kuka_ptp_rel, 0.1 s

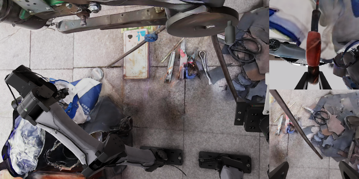R joints -12 76 99 -84 -7 -11, 276 -173 309, 49 2 -87, 1 -100 -2, 92. L joints 44 121 141 -78 -55 116, 234 554 333, -36 80 -48, -86 -48 -15, 20. Camera 300 -1 855, 1 30 -96, 0 -96 -30

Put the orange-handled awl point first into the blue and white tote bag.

R: GRIP(92.0)
L: PTP_REL {A1 -0.06, A2 0.54, A3 0.59, A4 -0.53, A5 0.07, A6 -0.03}
L: GRIP(0.0)
